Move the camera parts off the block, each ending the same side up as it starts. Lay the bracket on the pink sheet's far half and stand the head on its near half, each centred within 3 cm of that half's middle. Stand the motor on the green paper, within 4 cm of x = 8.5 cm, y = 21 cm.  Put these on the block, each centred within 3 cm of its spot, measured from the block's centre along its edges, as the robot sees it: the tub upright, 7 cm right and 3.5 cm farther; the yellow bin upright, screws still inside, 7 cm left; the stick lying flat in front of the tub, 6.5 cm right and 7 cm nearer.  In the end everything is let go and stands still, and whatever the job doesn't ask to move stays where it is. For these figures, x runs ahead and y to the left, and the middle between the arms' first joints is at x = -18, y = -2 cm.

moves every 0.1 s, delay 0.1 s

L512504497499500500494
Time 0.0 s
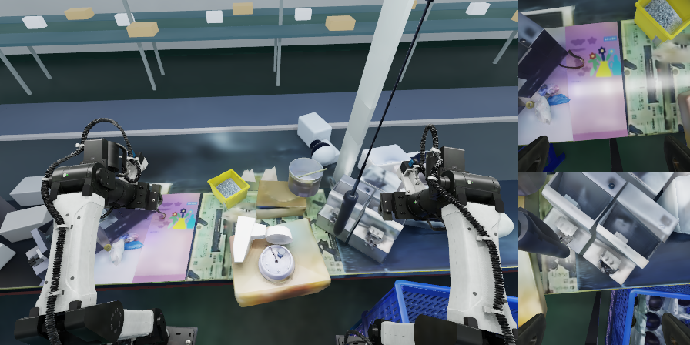C546 R597638345503589546600499495094 L420635354503586550600500494094

L525509493497501500494
L546516486495501500500
L559518481495500501500
L565518477495498501500
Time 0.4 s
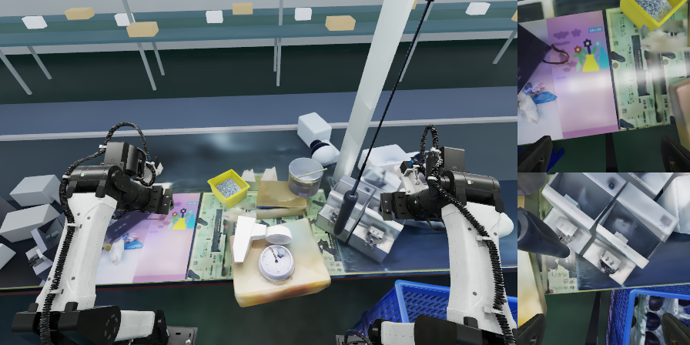C546 R597638345503589546600499495094 L429639353506589545599499488089

L564519477495495502500
L562521479494492502500
L562524481493491502500
L562528483491490503500
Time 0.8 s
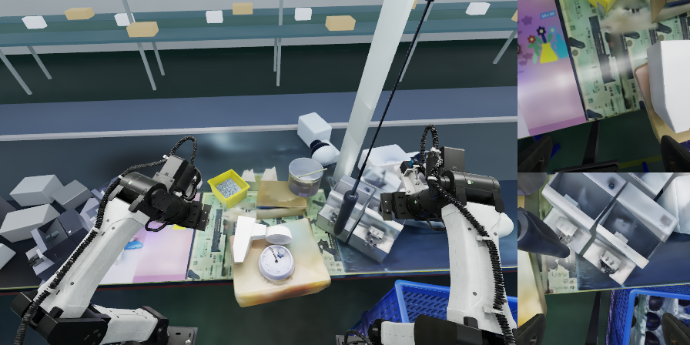C546 R597638345503589546600499495094 L458646343510592537598498478089

L562530482491490503500
L557533486493491503500
L552533492495492501500
L534529502498493500500
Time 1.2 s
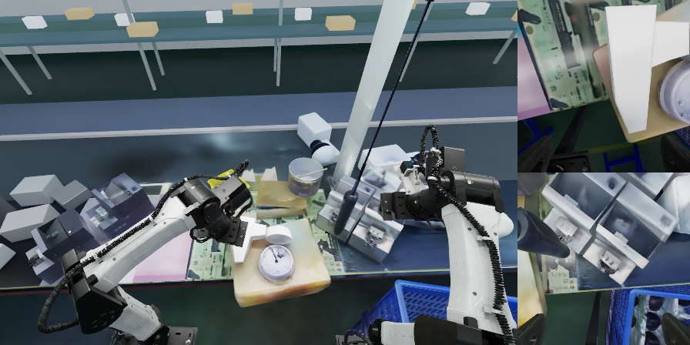C546 R597638345503589546600499495094 L479658336505597525598500479089

L520527507499494499500
L507518506500496499500
L502510503
L501504502
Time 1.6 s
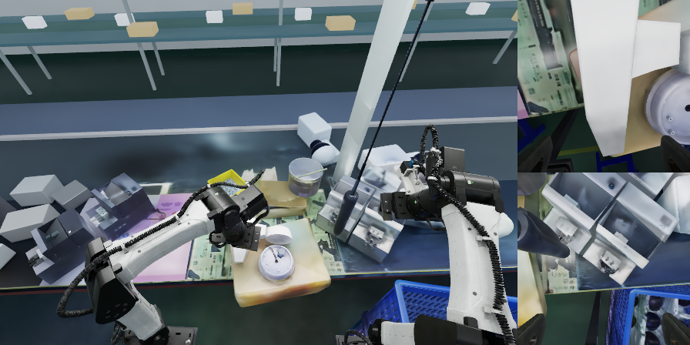C546 R597638345503589546600499495094 L486665337505597523598499482089

L500503500
L499503499
L498503499
L498503499
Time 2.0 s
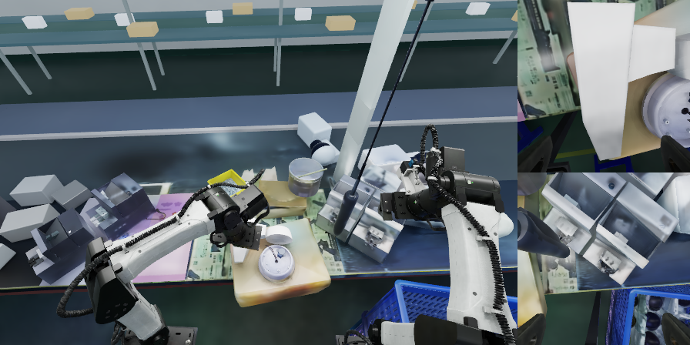C546 R597638345503589546600499495094 L487666338506597524598498482089

L498503499
L498503498
L498502498
L498501499
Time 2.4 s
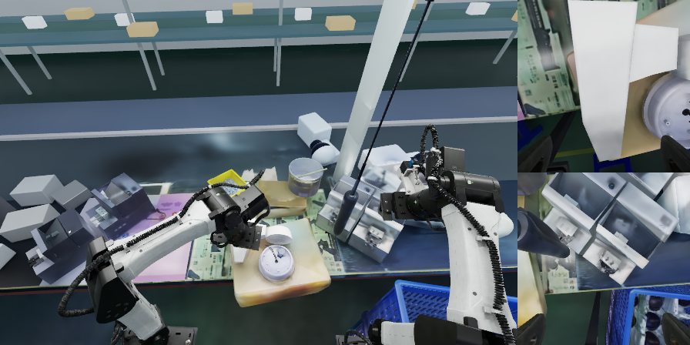C546 R597638345503589546600499495094 L487666338506597524599498484089

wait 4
L501508506491500502500
L502516513482501504500
L503530514484501503500
L502538510489502500500
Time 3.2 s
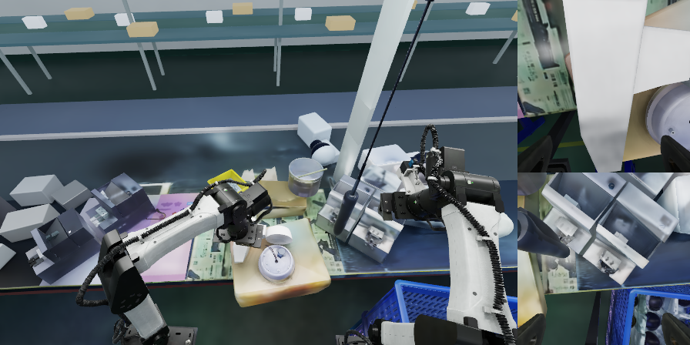C546 R597638345503589546600499495094 L487671341501599516599501486089

L502531500495504497500
L506525501499504496500
L508512505501503495500
L508504506501502495500
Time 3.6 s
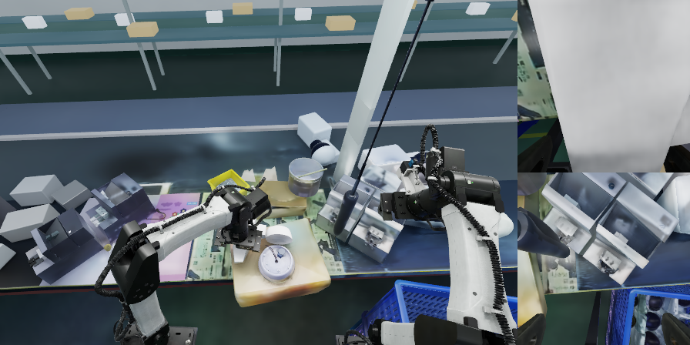C546 R597638345503589546600499495094 L485681341497600508599504485089

L507500505501502495500
L505500504500502496500
L504500503500502497460
L503500502500502497460
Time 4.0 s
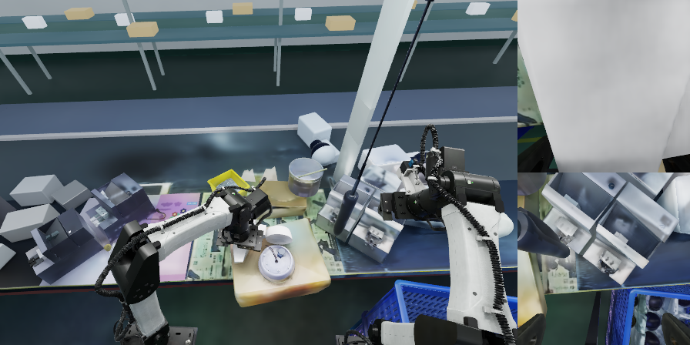C546 R597638345503589546600499495094 L487683342500600509599502485079

L503500501500502498460
L502500501500501498460
L502500501500501498460
L502500501500501498460
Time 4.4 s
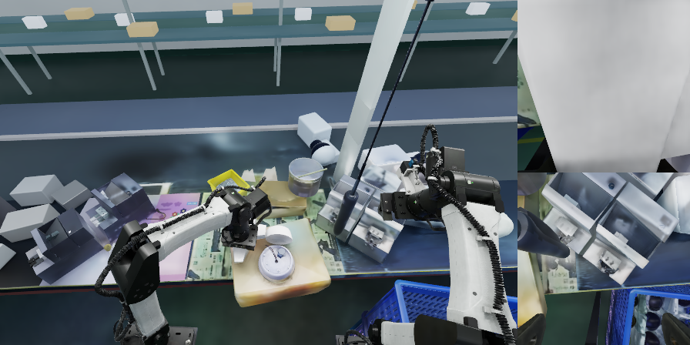C546 R597638345503589546600499495094 L487683342500600509599501484050

L500487503503501498490
L499473506507501497490
L497457509511501496490
L497440512515501495490
L497443512515500495490
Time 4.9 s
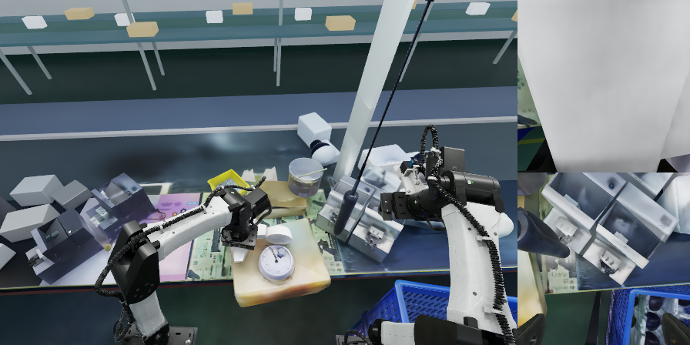C546 R597638345503589546600499495094 L487681342501600510599501483050

L495453509513500497490
L492469505509499499490
L492478503507499501490
L494478504507499500490
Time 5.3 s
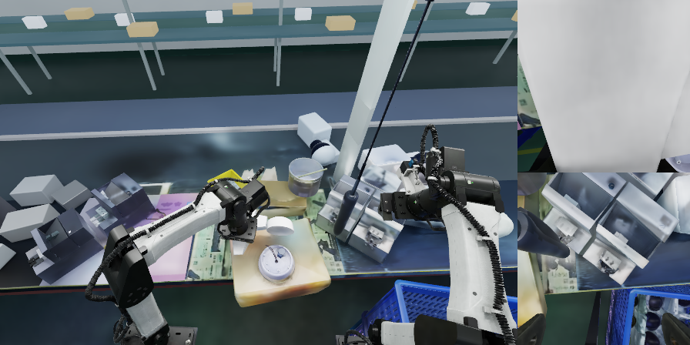C546 R597638345503589546600499495094 L487673344504599516598498483050

L496478505507499499490
L497479505507500498490
L499483504506500498490
L499490502504500499490
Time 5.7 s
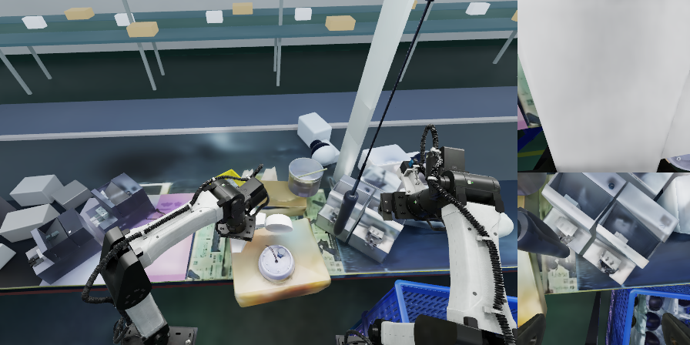C546 R597638345503589546600499495094 L486669345504598520599499483050

L500498501
L501503500
L502503500
L502503499
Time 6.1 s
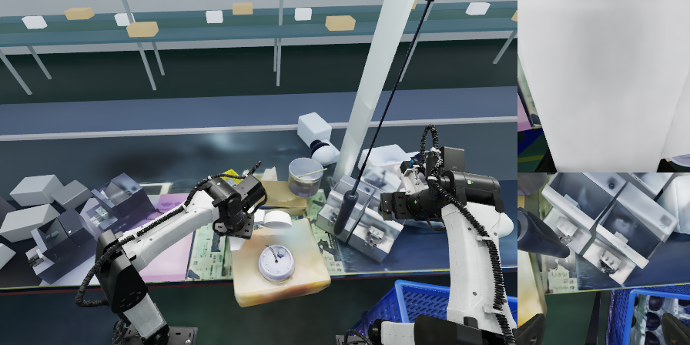C546 R597638345503589546600499495094 L485667345505597523599499483050

L501503499
L501503500
L501503500
L501503500
L501503500
L500503500
L500503500
L501503500
L501503500
L501503500
L500503500
L500503500
L493502504499492498490
L485501507499485497490
L470500514499471494490
L458497519500459490490
L451493522502450487490
L452488522504447485490
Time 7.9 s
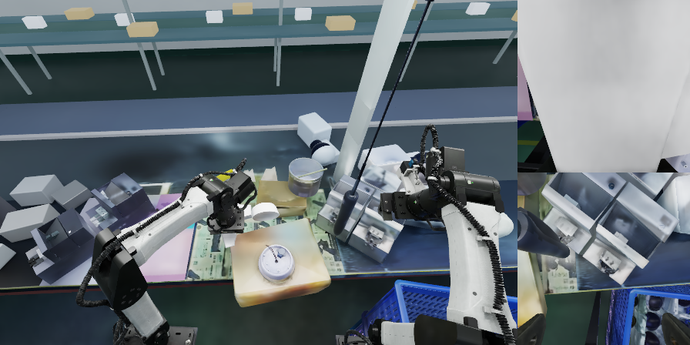C546 R597638345503589546600499495094 L478669349500598521600499504050

L455487523505446484490
L456490524505446484490
L455495525503445486490
L455496526502445487490
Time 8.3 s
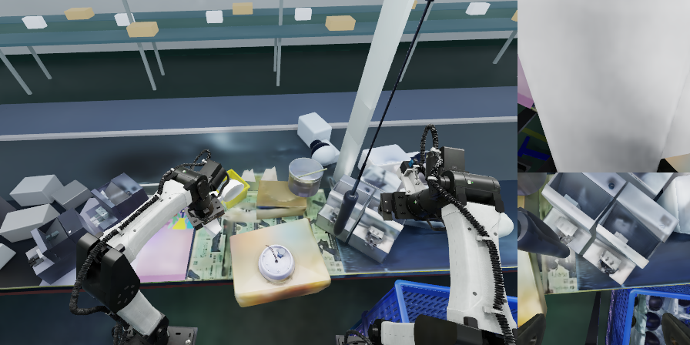C546 R597638345503589546600499495094 L459668358497597522578489561050

L455499528501445489490
L457502532500445490490
L458507533499445491490
L457510531498445491490
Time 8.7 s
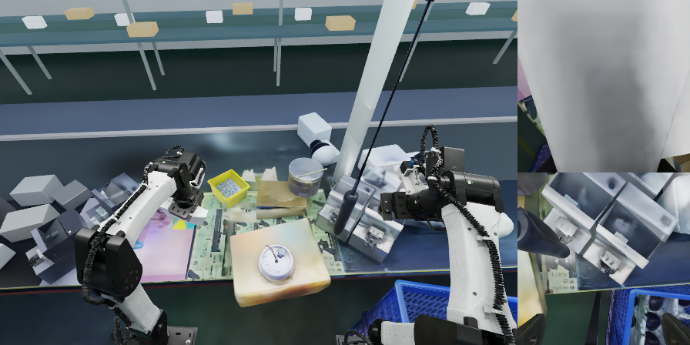C546 R597638345503589546600499495094 L442670368492598520533484593050

L457520530495449492490
L457529530492454494490
L470550521487464495490
L483566511484473496490
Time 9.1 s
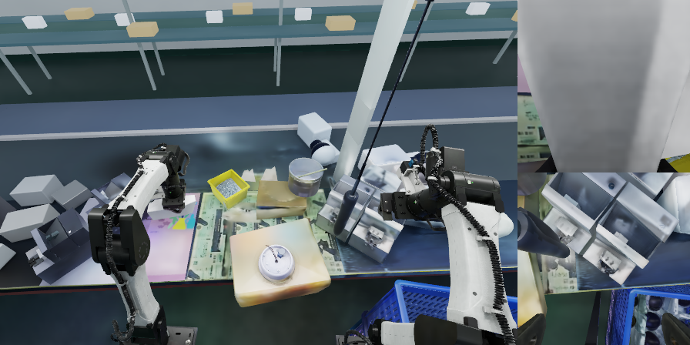C546 R597638345503589546600499495094 L427678381489599511483487598050

L496563501488484496490
L501553501495490497490
L501535499499494497490
L500524500500496498490
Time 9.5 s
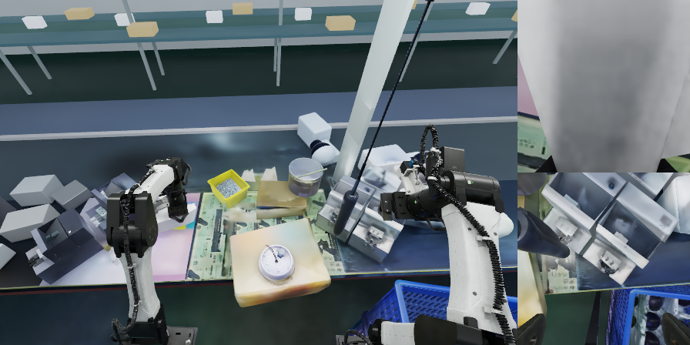C546 R597638345503589546600499495094 L424696382489599497468499595050

L500515501500497498490
L500511498499497498490
L500508495497497498490
L500508493497497498490
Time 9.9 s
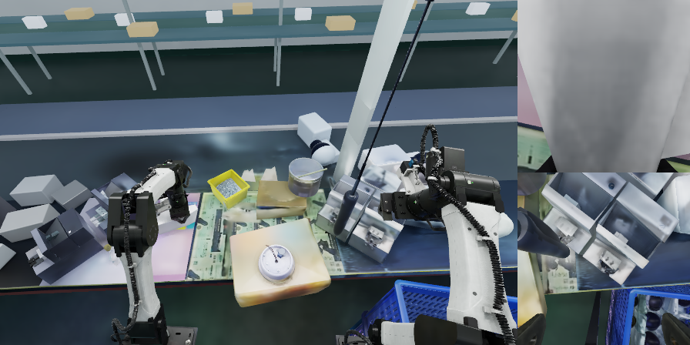C546 R597638345503589546600499495094 L425700384490599500467496594050

L500507492496498498490
L500507492496498498490
L499506492496498499490
L499504493497498499490
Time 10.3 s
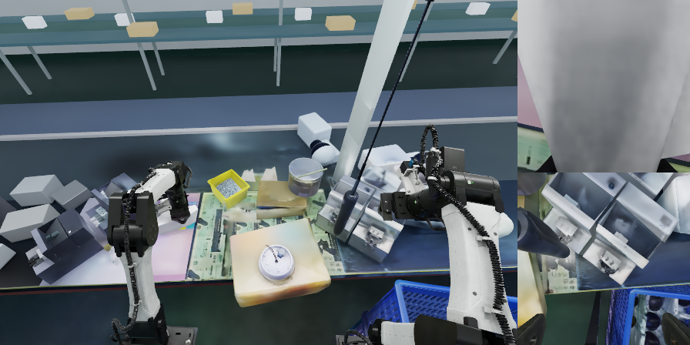C546 R597638345503589546600499495094 L425701384491600500466497594050

L500503494497499499490
L500501496
L500501496
L500501496
L500501496
L500500496
L500500496
L500501496
L500500496
L500500496
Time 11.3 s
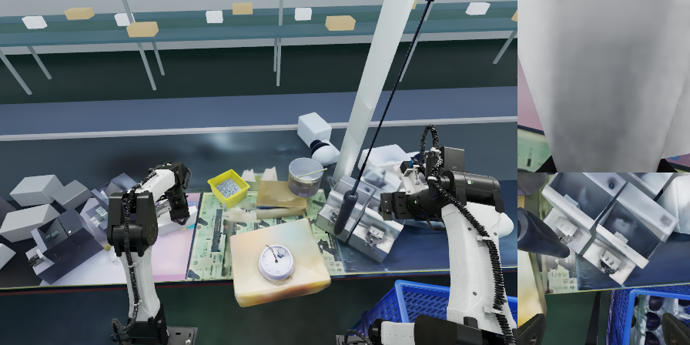C546 R597638345503589546600499495094 L424702383491600498465498594050

L501500498
hold
hold
L501500499500501501530
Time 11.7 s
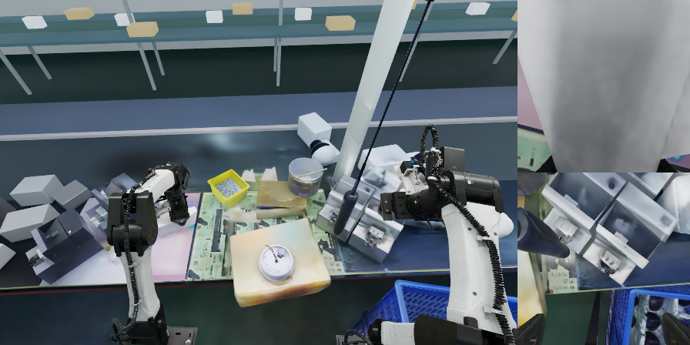C546 R597638345503589546600499495094 L424702382492600497465499594050

L501500500500501501530
L501500500500501501526
L501500503
L500500505
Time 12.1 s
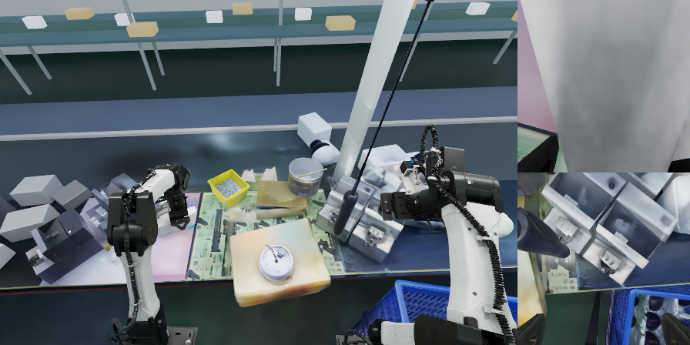C546 R597638345503589546600499495094 L424702381492600495465502593078

L500500505
L501487505
L502475506
L509453503503505501500
L516436498503509502500
L532437484503526505500
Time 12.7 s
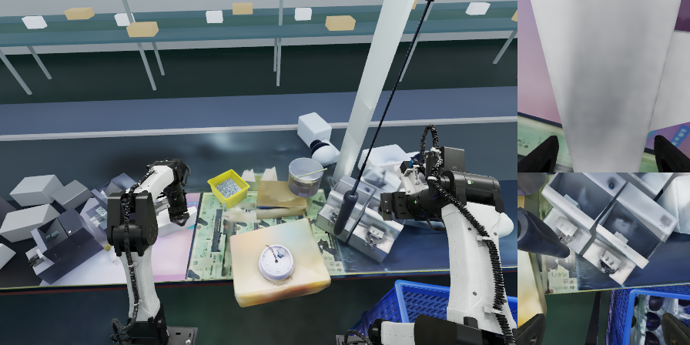C546 R597638345503589546600499495094 L424698383492600496465500594078

L545440472504542508500
L551444465506553510500
L550450463506558511500
L546457466506559512460
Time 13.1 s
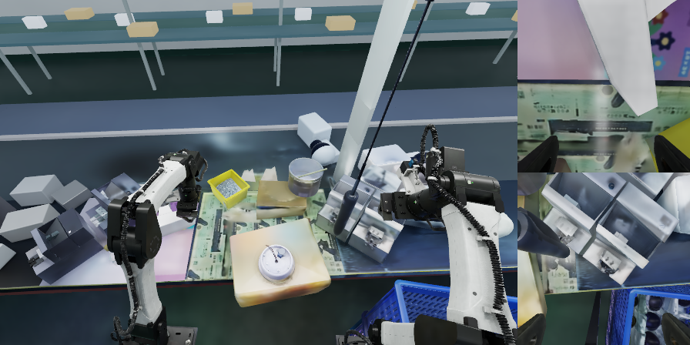C546 R597638345503589546600499495094 L442681376488599504503496600078

L544460468506559513460
L545462469507560513473
L546462469508560512493
L547465469509560512500
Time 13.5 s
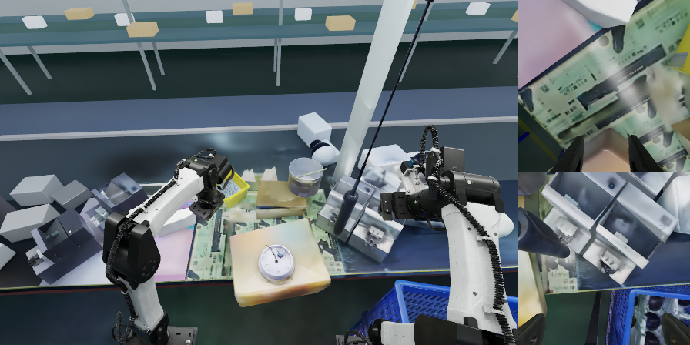C546 R597638345503589546600499495094 L458673366486598515553495584037

L548467470509560512500
L553472468509556509500
L558475468508551506500
L563478468508548502500
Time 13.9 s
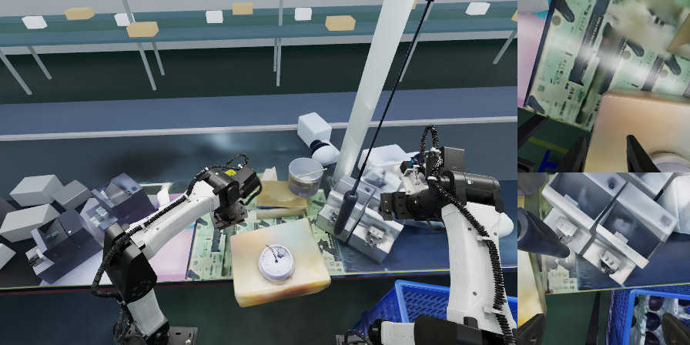C546 R597638345503589546600499495094 L480666353491596527595499532033

L568479469509546499500
L572484471509545497500
L577490472508545496500
L570505479502542497500
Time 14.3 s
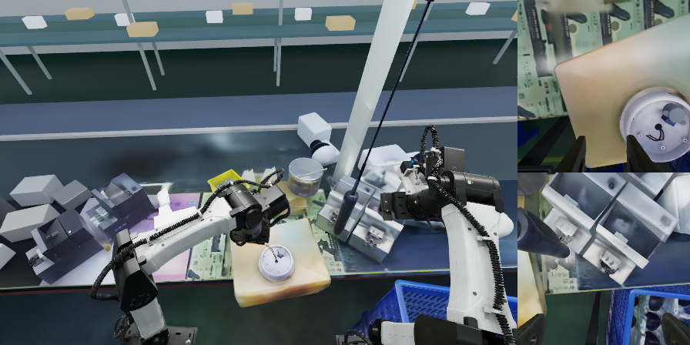C546 R597638345503589546600499495094 L499664339502595531599503485033

L563517483496541498500
L545520492492533498500
L532517497490527498500
L523504500494518495500
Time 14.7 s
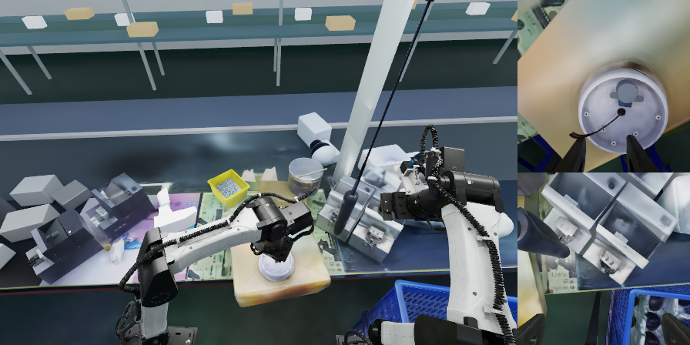C546 R597638345503589546600499495094 L512672332505598521587506451033

L518494503497512493500
L514490504500507492500
L513489505501504492500
L512490505501503493500
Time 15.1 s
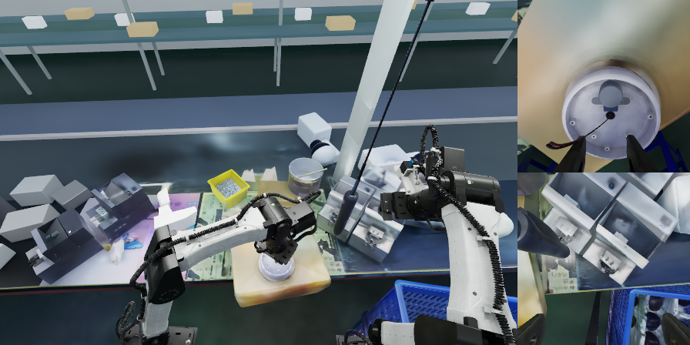C546 R597638345503589546600499495094 L514674331506599516581504442033

L512490506501502493500
L511491506502502493500
L508494504501501495500
L506497502501501496500
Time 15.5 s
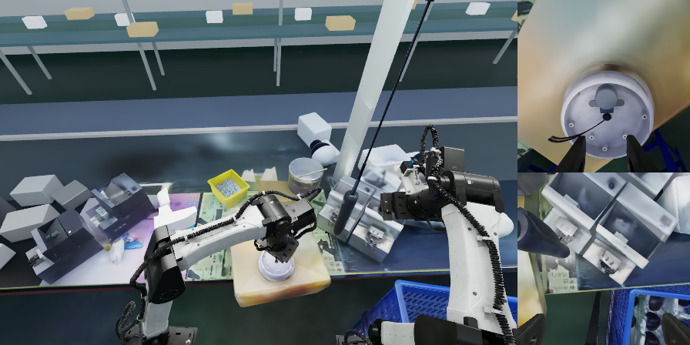C546 R597638345503589546600499495094 L516673332510598515580501440033

L504497502
L502497501
L500498501
L499498500
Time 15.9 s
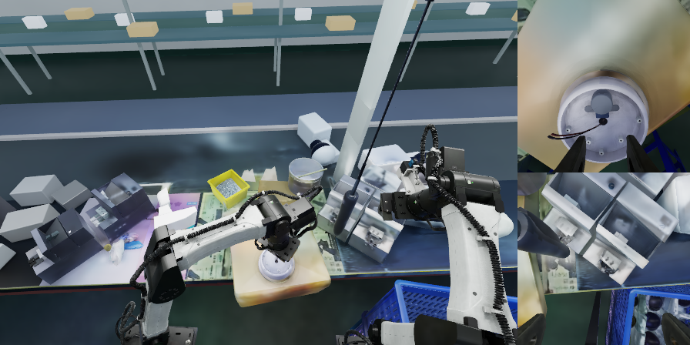C546 R597638345503589546600499495094 L517673332513598515580499439033

L498498500
L498498499
L498498499
L498498499
